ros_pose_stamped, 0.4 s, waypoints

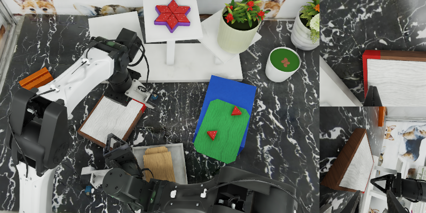R 246 139 84, 85 42 -31, 24 20 95, 41. L 397 113 53, 5 -10 -99, -89 45 -9, 0. Camera -17 6 836, 44 1 -90, 2 -100 -1
right_pose: {position: {x: 0.2460, y: 0.1389, z: 0.0840}, orientation: {x: 0.402, y: 0.702, z: 0.486, w: 0.330}}
right_gripper: {position: 0.0405}
left_pose: {position: {x: 0.3968, y: 0.1127, z: 0.0533}, orientation: {x: 0.523, y: -0.850, z: 0.055, w: 0.006}}
left_gripper: {position: 0.0000}

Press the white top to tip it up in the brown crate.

right_pose: {position: {x: 0.2322, y: 0.1331, z: 0.0886}, orientation: {x: 0.399, y: 0.703, z: 0.488, w: 0.329}}
right_gripper: {position: 0.0400}
left_pose: {position: {x: 0.3934, y: 0.1139, z: 0.0383}, orientation: {x: 0.524, y: -0.850, z: 0.053, w: 0.008}}
